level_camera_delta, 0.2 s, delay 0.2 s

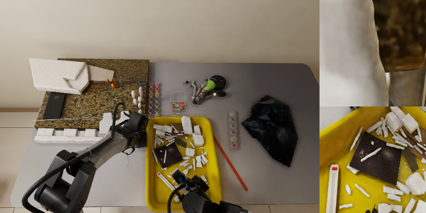R 102 749 108, -36 63 69, 73 -26 63, 0. L -71 838 278, 19 95 24, 98 -19 0, 25. Camera 855, 2 88 48, 100 -2 0

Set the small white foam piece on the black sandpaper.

R500500500 L507500506501502497499
